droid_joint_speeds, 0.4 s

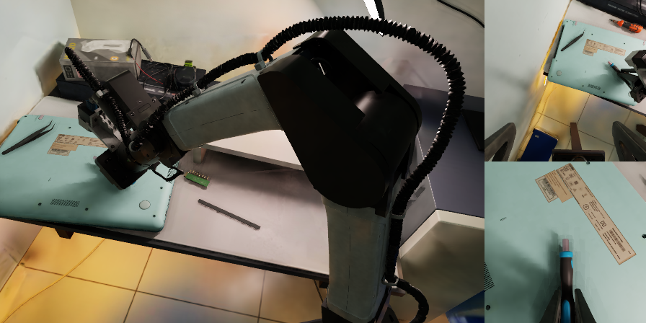R joints 42 110 67 -10 -3 -2, 349 92 47, 42 44 -80, 71 -71 -2, 14. L joints 14 78 99 -84 5 12, 276 283 301, 45 3 -89, 2 -100 -2, 94. Camera -82 1 553, 62 -21 -75, -21 -97 10

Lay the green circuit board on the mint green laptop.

[0.00, 0.01, 0.01, -0.01, 0.00, 0.00, 0.64, 0.00, 0.00, 0.00, 0.00, 0.00, 0.00, 0.00]
